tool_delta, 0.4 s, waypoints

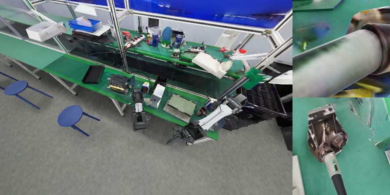R 549 669 312, 32 89 34, 73 0 -69, 60. L -117 902 606, -18 57 80, 97 -1 23, 76. Camera 956, -1 84 54, 100 1 0

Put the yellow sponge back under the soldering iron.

R500500500 L476495477504490499499
